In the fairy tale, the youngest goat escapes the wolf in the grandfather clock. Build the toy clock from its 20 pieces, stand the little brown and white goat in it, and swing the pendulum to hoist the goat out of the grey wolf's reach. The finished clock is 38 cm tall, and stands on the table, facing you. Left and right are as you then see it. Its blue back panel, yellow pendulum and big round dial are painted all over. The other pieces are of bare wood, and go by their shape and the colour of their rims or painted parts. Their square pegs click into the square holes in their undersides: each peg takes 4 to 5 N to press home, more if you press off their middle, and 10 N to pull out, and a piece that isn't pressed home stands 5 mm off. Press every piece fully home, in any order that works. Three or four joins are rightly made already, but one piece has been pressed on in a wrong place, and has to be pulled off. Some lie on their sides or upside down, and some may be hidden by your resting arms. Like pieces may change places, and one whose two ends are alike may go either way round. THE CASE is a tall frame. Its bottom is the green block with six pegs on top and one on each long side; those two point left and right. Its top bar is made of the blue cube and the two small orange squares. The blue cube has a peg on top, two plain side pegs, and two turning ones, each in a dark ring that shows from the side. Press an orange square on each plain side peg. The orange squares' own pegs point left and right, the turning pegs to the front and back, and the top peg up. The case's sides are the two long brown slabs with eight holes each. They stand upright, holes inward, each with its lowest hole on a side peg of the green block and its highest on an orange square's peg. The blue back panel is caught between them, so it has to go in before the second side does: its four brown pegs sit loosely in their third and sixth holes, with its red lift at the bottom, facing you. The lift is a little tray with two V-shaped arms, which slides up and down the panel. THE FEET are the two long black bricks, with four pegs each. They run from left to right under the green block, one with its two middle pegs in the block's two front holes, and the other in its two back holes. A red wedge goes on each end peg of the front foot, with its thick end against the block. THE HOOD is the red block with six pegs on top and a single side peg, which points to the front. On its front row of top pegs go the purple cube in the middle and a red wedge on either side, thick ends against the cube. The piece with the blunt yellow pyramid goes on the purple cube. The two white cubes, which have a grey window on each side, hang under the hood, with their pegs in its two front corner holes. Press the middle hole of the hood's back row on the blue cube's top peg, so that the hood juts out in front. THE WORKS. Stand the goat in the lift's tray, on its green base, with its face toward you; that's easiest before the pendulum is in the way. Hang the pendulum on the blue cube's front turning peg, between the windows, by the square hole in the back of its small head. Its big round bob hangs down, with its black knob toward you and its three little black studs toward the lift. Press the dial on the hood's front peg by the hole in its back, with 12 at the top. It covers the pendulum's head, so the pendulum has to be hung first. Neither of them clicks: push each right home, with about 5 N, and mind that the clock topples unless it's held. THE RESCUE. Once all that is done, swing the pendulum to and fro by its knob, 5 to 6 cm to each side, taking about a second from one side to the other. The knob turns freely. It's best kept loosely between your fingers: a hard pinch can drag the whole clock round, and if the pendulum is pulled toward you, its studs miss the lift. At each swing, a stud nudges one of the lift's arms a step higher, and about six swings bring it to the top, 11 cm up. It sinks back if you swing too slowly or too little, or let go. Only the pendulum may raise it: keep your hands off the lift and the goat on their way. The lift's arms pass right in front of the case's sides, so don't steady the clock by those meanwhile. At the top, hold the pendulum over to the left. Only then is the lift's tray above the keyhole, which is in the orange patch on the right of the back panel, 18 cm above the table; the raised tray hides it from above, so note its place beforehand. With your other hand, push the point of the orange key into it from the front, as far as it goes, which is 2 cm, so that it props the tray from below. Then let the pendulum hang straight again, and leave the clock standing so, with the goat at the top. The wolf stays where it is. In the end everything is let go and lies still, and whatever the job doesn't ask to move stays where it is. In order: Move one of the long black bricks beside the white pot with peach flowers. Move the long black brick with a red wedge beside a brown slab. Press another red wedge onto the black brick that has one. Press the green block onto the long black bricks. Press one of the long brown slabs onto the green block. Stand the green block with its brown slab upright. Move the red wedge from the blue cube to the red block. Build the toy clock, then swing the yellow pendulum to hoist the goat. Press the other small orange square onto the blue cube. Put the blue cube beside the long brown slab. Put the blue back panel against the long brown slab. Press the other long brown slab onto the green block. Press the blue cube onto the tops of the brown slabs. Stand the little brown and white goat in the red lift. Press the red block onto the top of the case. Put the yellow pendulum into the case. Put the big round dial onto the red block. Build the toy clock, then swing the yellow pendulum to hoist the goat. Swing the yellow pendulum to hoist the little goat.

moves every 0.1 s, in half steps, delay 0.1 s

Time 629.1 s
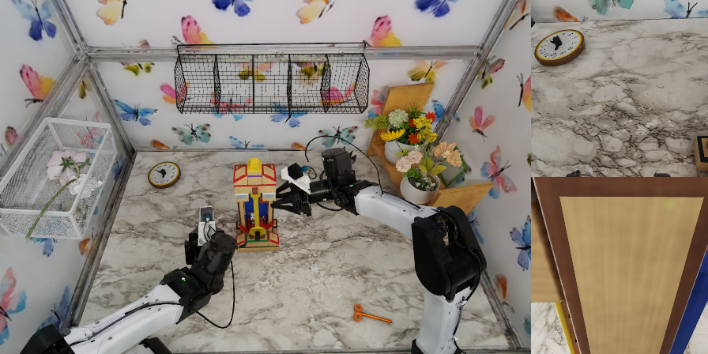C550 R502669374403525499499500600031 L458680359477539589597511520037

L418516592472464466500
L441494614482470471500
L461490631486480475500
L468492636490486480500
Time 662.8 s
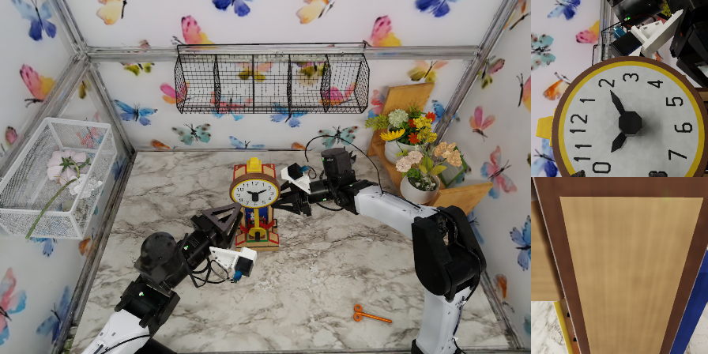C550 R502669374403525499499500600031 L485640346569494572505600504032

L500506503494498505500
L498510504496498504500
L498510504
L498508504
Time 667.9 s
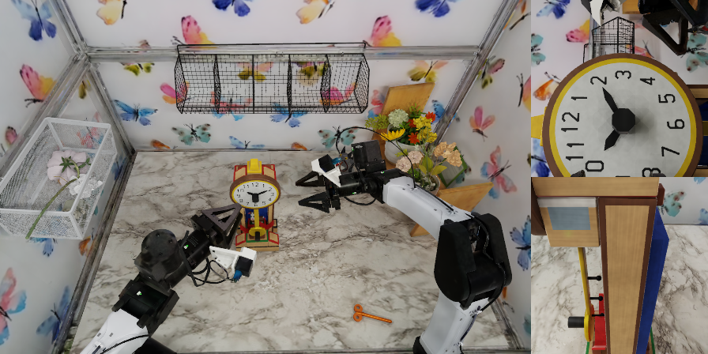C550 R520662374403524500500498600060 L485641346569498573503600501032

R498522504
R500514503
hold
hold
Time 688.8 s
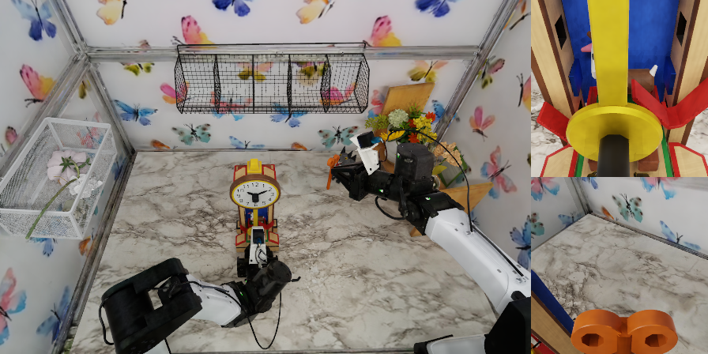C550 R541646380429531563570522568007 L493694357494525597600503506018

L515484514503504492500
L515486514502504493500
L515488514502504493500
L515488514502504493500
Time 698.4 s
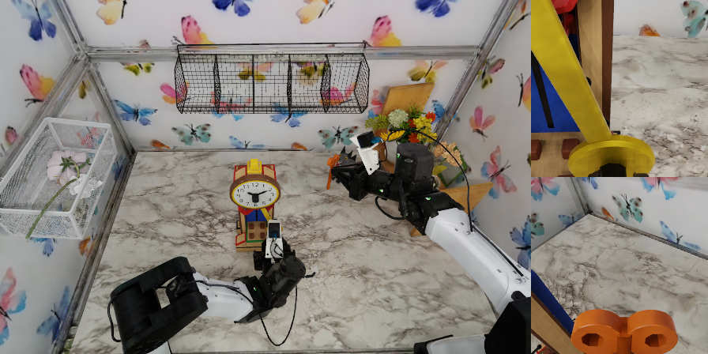C550 R541646380429531563570522568007 L503688358503522597600495498017

L386520492495482507500
L390510491497482503500
L396504491499482501500
L425504491499486501500
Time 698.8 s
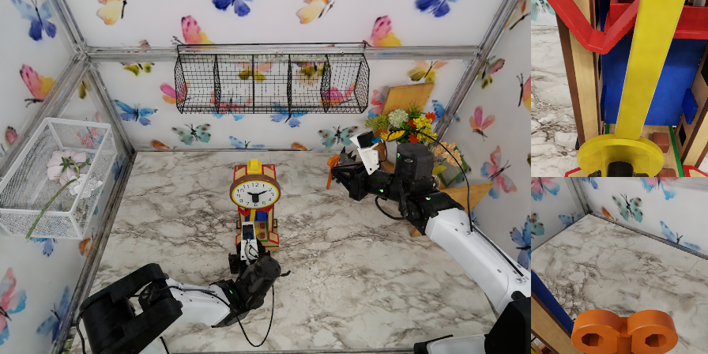C550 R541646380429531563570522568007 L487688358493523597600496508017

L447508491497490503500
L476518497497494505500
L490524501494496508500
L494524500494496508500
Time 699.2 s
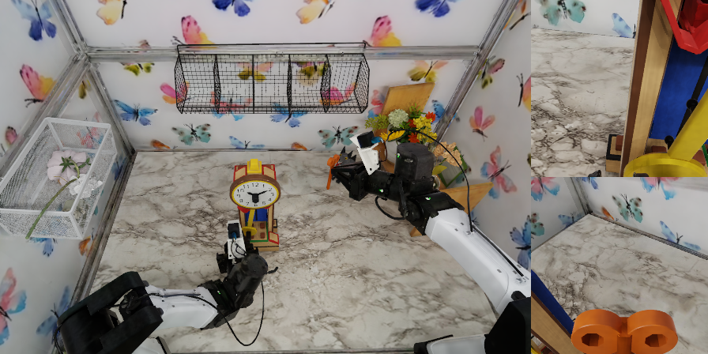C550 R541646380429531563570522568007 L480686358490522597599493512017

L494522500495498507500
L494516500497498505500
L494514500497498505500
L494514500497498505500
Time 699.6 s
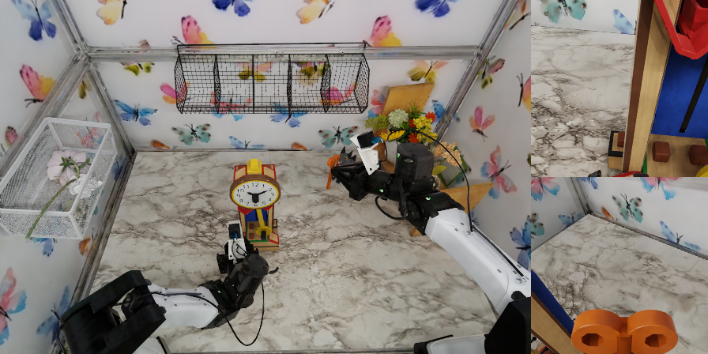C550 R541646380429531563570522568007 L480687358490523597599495512017

L494514500497498505500
L494514500497498505500
L494514500497498505500
L494512500
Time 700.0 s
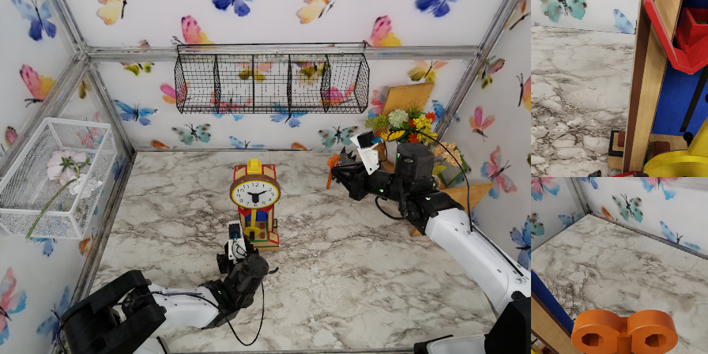C550 R541646380429531563570522568007 L480687358489523597599495512017

L496510498
L496506498
L496506498
L496504498
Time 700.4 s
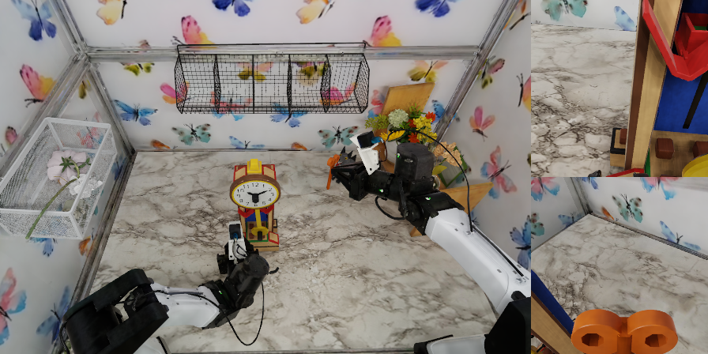C550 R541646380429531563570522568007 L480688358489523597599496512017

L496504498
L496504498
L496504498
L496504498
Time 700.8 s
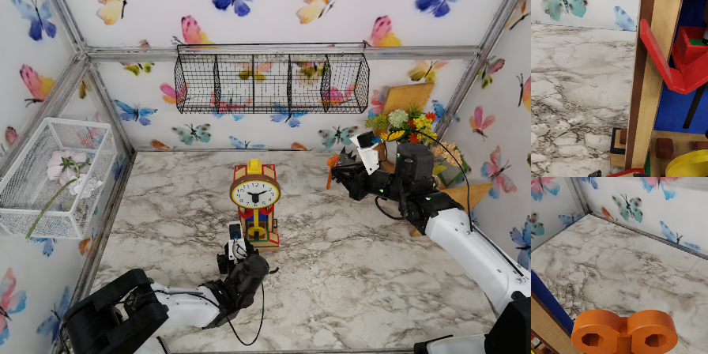C550 R541646380429531563570522568007 L480688358489523597599496512017

L496504498
L496504498
L496504498
L497504500
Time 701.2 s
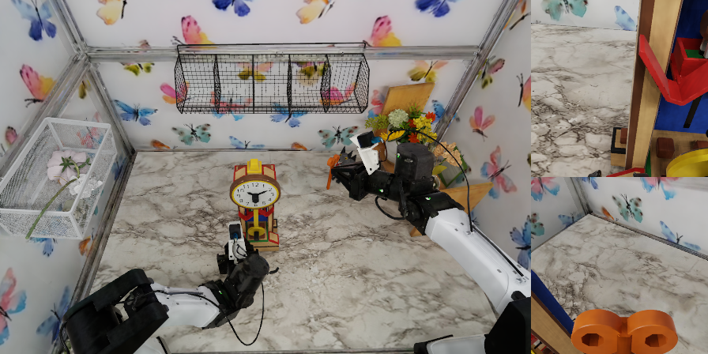C550 R541646380429531563570522568007 L480688358489523597599496512017

L497504500
hold
hold
hold
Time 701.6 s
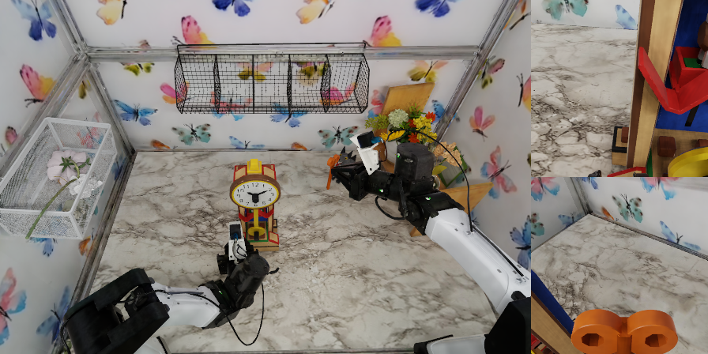C550 R541646380429531563570522568007 L480689358489524597599497512017

hold
hold
hold
hold
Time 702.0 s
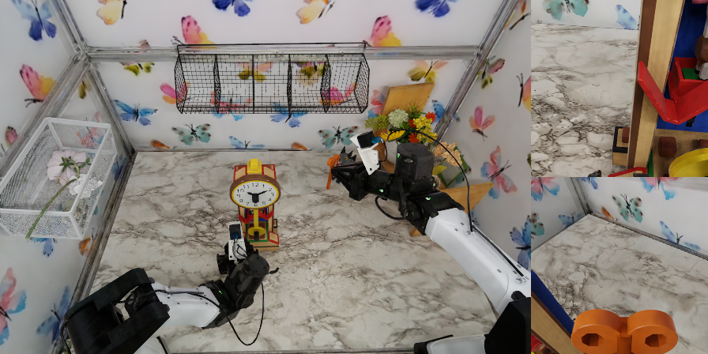C550 R541646380429531563570522568007 L480689358488524596599497513017

hold
hold
hold
hold
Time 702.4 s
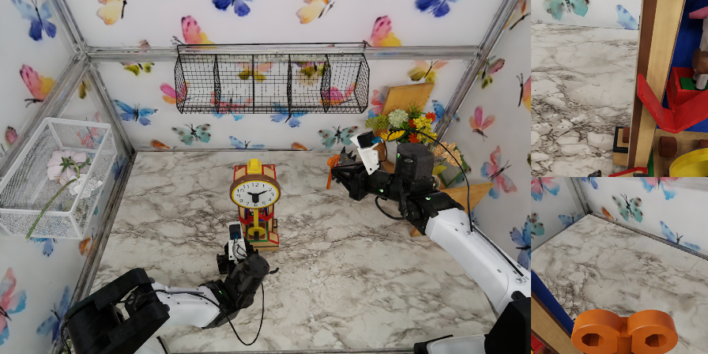C550 R541646380429531563570522568007 L480689358488524596599497513017

hold
hold
hold
hold
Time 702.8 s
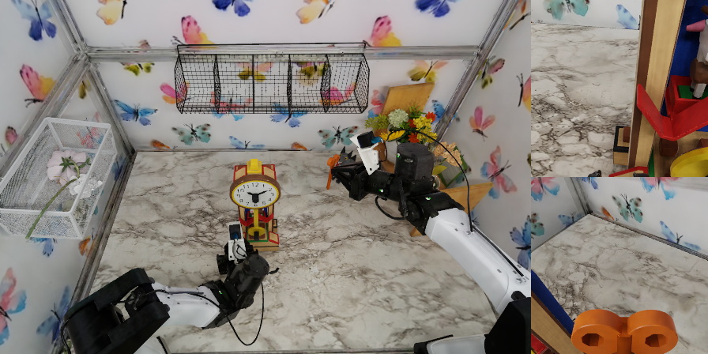C550 R541646380429531563570522568007 L480689358488524596599497513017

hold
hold
hold
hold
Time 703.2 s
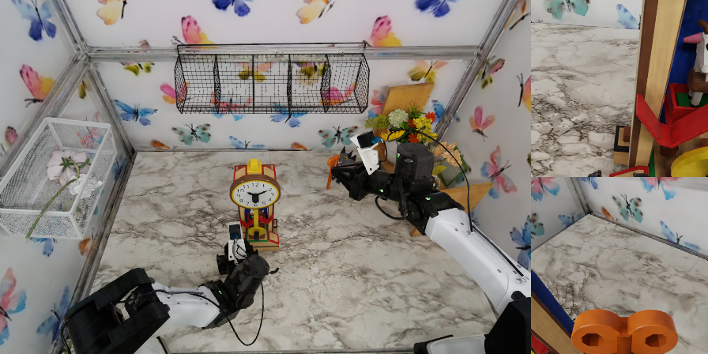C550 R541646380429531563570522568007 L480689358488524596599497513017

hold
hold
hold
hold
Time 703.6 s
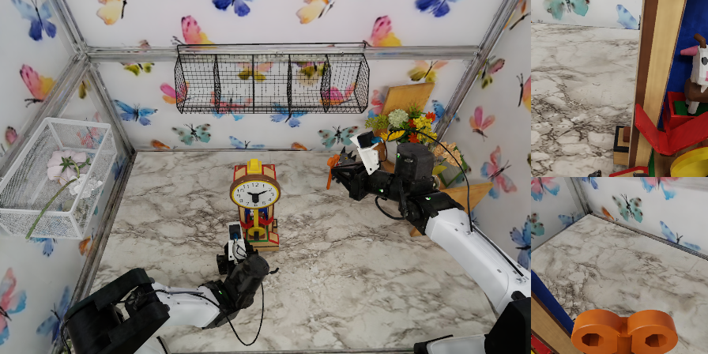C550 R541646380429531563570522568007 L480689358488524596599497513017

hold
hold
hold
hold
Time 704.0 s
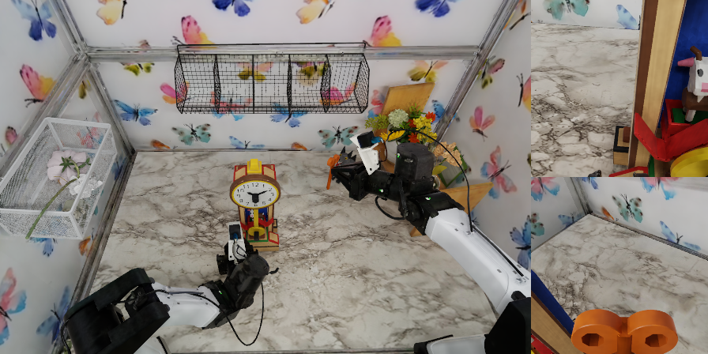C550 R541646380429531563570522568007 L480689358488524596599497513017

hold
hold
hold
hold
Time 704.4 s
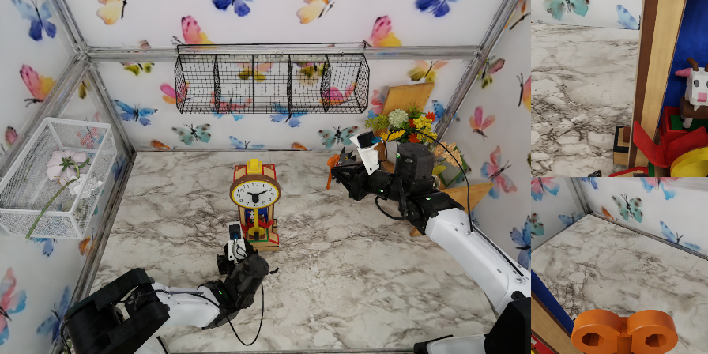C550 R541646380429531563570522568007 L480689358488524596599497513017

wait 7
L495500486
L489500470
L488500460
L491496457
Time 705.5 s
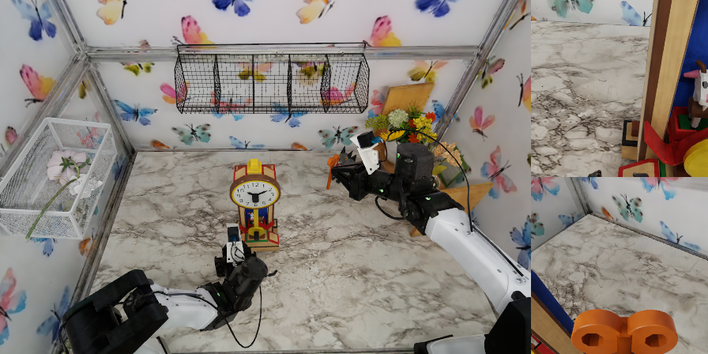C550 R541646380429531563570522568007 L478690356487524596599499513017

L497496460
L495500461
L496500463
L496500463
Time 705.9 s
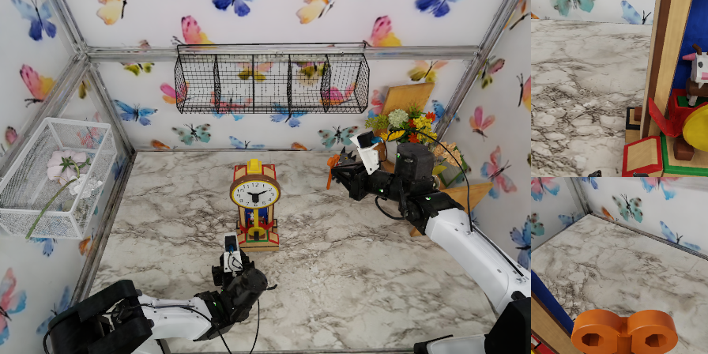C550 R541646380429531563570522568007 L477690350488523597599498512017

L516506470494504508523
L535514477489510521523
L552510486491510516513
L561502494495508507500
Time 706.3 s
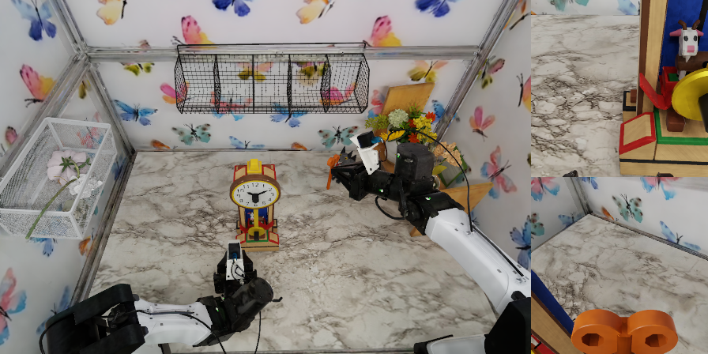C550 R541646380429531563570522568007 L480691346490526596599504509039

L554498495499506499500
L544494495502504496500
L533490498502502496500
L530488497503502492500
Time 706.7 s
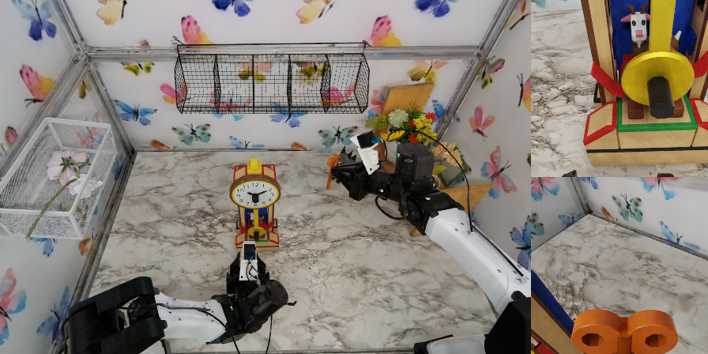C550 R541646380429531563570522568007 L487693346493527596600507505040

L528486499503500489500
L531488499505500488500
L534486499506500486500
L530484500506500486500
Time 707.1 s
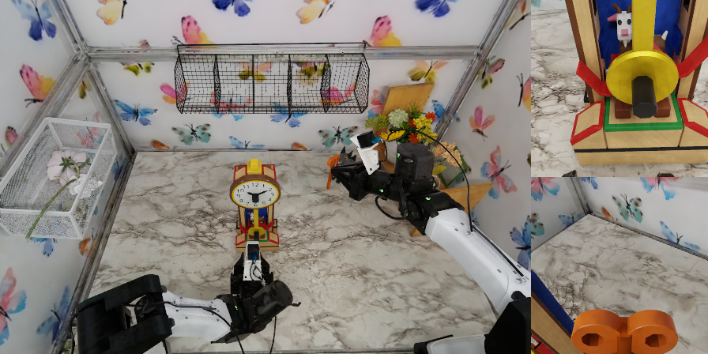C550 R541646380429531563570522568007 L490693346494527596600505505040

L524482500505500488500
L518480500506500489500
L520484501505500490500
L523488501503500492500
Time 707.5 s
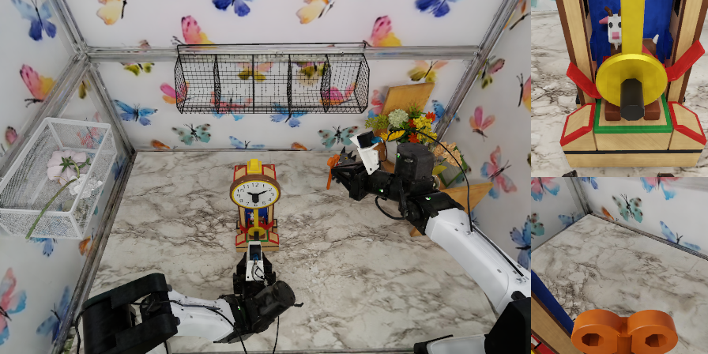C550 R541646380429531563570522568007 L491693346494526596600502505040

L520492501503502495500
L518488500503502495500
L516486499503502495500
L514488498
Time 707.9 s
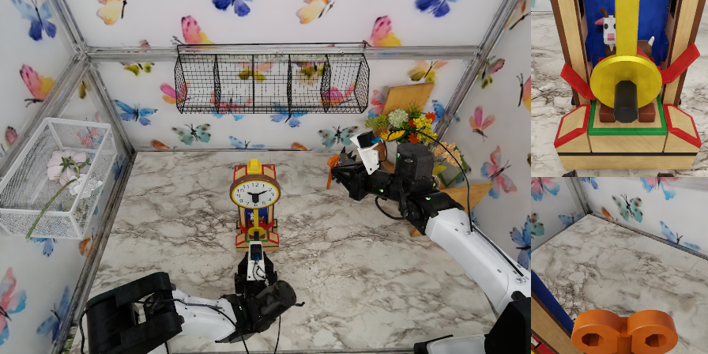C550 R541646380429531563570522568007 L492693347495526597600501505040

L513490497
L513490497
L513490497
L513490497
L513490497
L513490497
L511490498
L508492500
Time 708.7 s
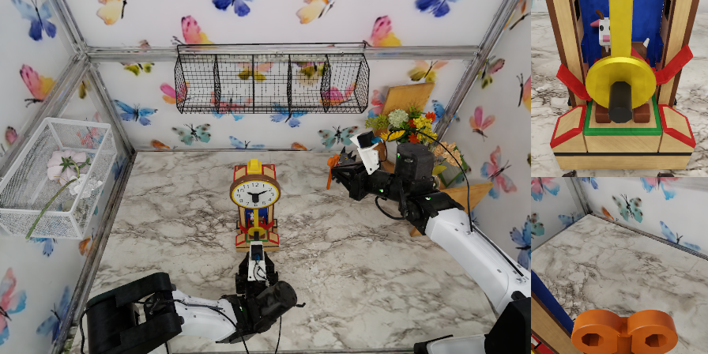C550 R541646380429531563570522568007 L493693346496525597600500505040

L503496500
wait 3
L499504511
L499506523
L498506531
